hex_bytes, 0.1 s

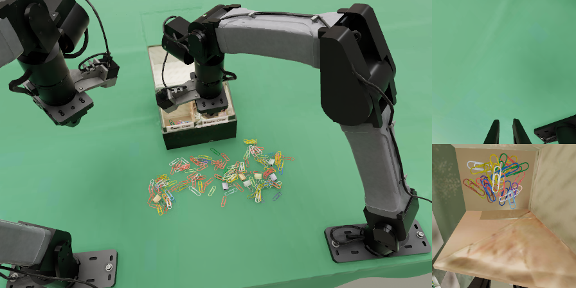R -18 552 479, -3 99 15, -23 -16 96, 24. L -279 448 368, -19 97 16, 72 25 -65, 17. Camera 622, 0 82 57, 100 0 0

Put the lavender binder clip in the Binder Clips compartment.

800800800800800800BE9800800800800800800D35
